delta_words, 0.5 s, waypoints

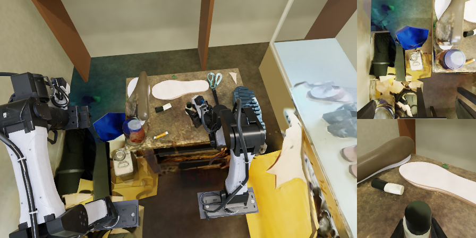R 34 837 507, -66 25 71, 73 1 68, 29. L -346 588 320, -4 89 45, 100 -1 9, 92. Camera 896, -2 88 48, 100 2 0

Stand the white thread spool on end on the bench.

R down 12 away 4 tipaway 0 close 5 L right 0
